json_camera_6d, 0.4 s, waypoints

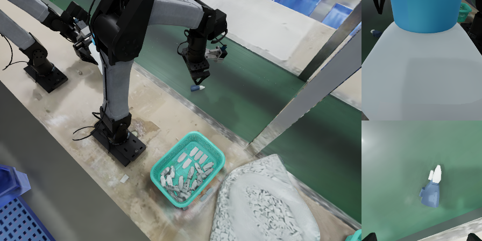R 50 -179 735, -2 43 90, 31 86 -40, 84. L -312 -247 757, 75 66 -3, -62 69 -38, 57. Camera 645, 0 -45 -89
{"right": {"position": [0.050, -0.179, 0.735], "rotation": [0.950, -0.275, 0.147, 0.312, 0.861, -0.402], "gripper": 0.084}, "left": {"position": [-0.312, -0.247, 0.757], "rotation": [0.228, -0.300, -0.926, -0.619, 0.689, -0.375], "gripper": 0.057}}

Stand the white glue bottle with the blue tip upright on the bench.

{"right": {"position": [0.052, -0.173, 0.737], "rotation": [0.954, -0.259, 0.153, 0.300, 0.852, -0.430], "gripper": 0.085}, "left": {"position": [-0.312, -0.246, 0.756], "rotation": [0.230, -0.302, -0.925, -0.620, 0.688, -0.378], "gripper": 0.045}}
